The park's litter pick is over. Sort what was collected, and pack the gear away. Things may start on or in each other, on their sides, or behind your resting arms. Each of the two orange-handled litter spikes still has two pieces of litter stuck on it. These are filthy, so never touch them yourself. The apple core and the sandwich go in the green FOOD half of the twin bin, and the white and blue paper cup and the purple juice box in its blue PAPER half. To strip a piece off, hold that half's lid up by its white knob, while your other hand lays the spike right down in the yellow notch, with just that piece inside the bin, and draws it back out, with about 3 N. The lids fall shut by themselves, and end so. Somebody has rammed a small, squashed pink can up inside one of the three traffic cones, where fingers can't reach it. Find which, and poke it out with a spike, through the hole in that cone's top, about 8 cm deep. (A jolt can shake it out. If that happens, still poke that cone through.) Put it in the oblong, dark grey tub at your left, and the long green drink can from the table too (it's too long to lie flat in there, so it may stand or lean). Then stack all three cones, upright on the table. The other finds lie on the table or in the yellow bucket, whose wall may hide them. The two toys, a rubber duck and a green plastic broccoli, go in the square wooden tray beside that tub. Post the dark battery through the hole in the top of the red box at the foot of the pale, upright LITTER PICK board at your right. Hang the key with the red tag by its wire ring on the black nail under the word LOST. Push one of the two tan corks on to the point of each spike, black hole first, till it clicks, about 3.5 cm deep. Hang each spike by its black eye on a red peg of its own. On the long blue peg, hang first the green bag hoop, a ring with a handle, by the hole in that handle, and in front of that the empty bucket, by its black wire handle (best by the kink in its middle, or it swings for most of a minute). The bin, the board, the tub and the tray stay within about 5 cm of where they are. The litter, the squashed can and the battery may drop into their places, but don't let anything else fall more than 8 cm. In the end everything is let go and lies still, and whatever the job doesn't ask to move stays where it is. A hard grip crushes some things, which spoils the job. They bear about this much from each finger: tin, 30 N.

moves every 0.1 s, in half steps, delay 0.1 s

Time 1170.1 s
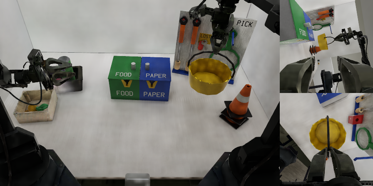C544 R570600408498600496540504591006 L441615400597499523497598518043

R554504526499496499495
R544506524499492499495
R542504523499494499495
R541506519499496499495
R534508517
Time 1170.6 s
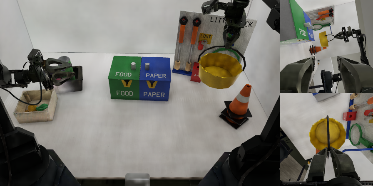C544 R581597413499600499535502594006 L441615400597499523497598518043

R528510514497498500495
R524508513
R524508510497498500495
R520510509
R517512509
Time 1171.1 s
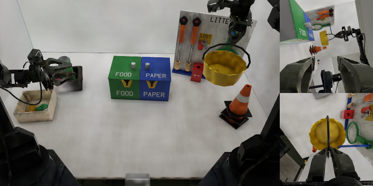C544 R584596415499600499532501595006 L441615400597499523497598518043

R518512510
R518512507497500500495
R514512506
R511514506
R507512504
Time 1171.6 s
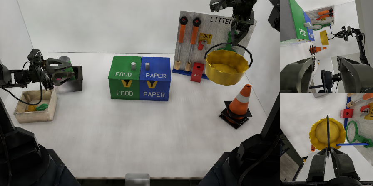C544 R586596415498600500531501595006 L441615400597499523497598518043

R507514504
R507514504
R508510503
R506504503
hold
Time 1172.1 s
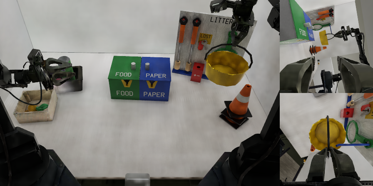C544 R587598416498600498532502595006 L441615400597499523497598518043

hold
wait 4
R504500507
R506500514
R510504518
R514502520
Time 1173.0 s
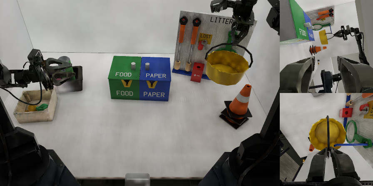C544 R588598418498600499532502595006 L441615400597499523497598518043

R511504523
R511500526
R511500526
R508500523
R504500516
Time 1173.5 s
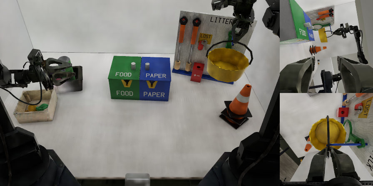C544 R590598424498600499532502595006 L441615400597499523497598518043

R507498513
R506500511
R506500511
R504498510
R503498506
